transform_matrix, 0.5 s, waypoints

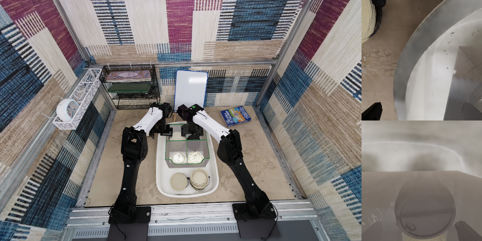R 408 -27 89, 10 -6 -99, -2 -100 5, 80. L 406 167 85, -6 9 -99, -2 -100 -9, 92. Camera -138 43 891, 64 0 -77, -3 -100 -2
right matrix: 0.995 -0.018 0.102 0.408 -0.012 -0.998 -0.055 -0.027 0.102 0.054 -0.993 0.089; gripper: 0.080
left matrix: 0.998 -0.018 -0.063 0.406 -0.012 -0.995 0.095 0.167 -0.065 -0.094 -0.993 0.085; gripper: 0.092

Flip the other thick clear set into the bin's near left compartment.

right matrix: 0.995 -0.020 0.096 0.407 -0.015 -0.998 -0.055 -0.026 0.097 0.054 -0.994 0.080
left matrix: 0.998 -0.018 -0.055 0.406 -0.012 -0.993 0.115 0.167 -0.056 -0.114 -0.992 0.085
